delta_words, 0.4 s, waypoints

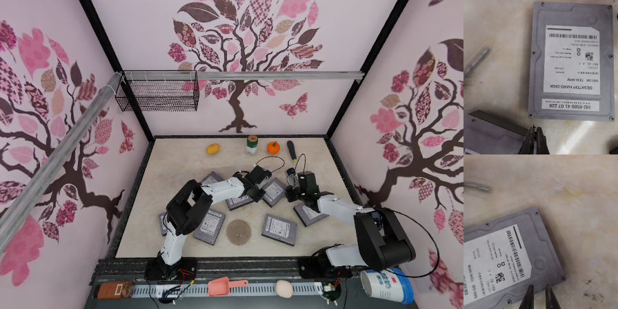R 278 823 462, -21 76 62, 94 -1 34, 12. L 128 826 449, 37 86 34, 67 1 -75, 4. Camera 880, 0 77 64, 100 0 0

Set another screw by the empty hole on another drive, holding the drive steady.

R left 1 up 8 away 21 tipaway 4 cw 4 tipleft 1 open 1 L right 11 up 9 away 12 tipaway 2 tipright 2 close 4
